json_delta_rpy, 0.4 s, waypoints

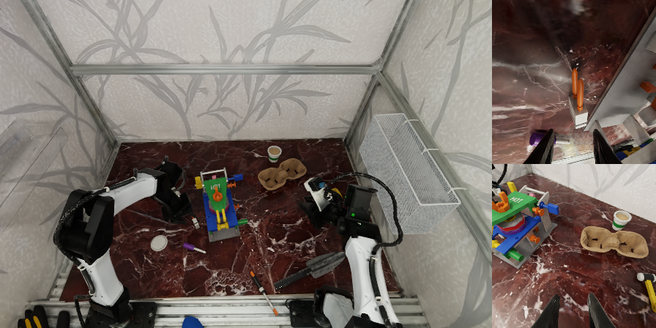R 282 -259 201, 67 55 -50, 64 -77 1, 30. L 303 138 55, -9 -38 -92, 46 -84 30, 39. Camera -121 -72 892, 63 0 -78, -1 -100 0

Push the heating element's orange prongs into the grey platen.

{"right": {"position": {"x": 0.0, "y": 0.0, "z": -0.1}, "rotation": {"roll": 0.1, "pitch": 0.0, "yaw": 0.1}}, "left": {"position": {"x": -3.5, "y": -6.2, "z": -19.2}, "rotation": {"roll": -0.6, "pitch": 0.0, "yaw": 0.2}, "grip": 0.40}}
